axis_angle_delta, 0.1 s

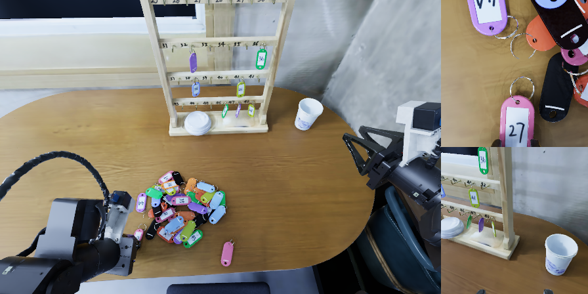R 302 -262 220, 89 42 -18, 42 -91 -1, 39. L 156 192 17, 34 -17 -92, -15 -98 13, 21. Camera 55 3 548, 56 -2 -83, -2 -100 1

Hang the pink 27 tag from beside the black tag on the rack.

right position: 0.0 0.0 0.0; gripper: 3.9
left position: 0.8 -0.1 0.6; rotation: 0.07 -1.00 0.03 1.9; gripper: 1.7
